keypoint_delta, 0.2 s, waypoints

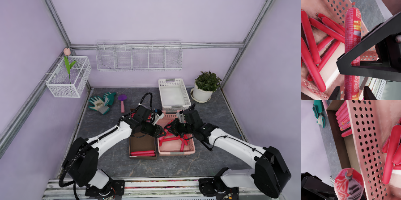R 94 722 385, -73 60 32, 56 80 -21, 15. L 70 721 354, 78 63 4, 53 -62 -57, 31. Camera 870, 0 77 64, 100 0 0

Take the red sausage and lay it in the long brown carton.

R500500500503504499497496501 L510501508501500494497505502
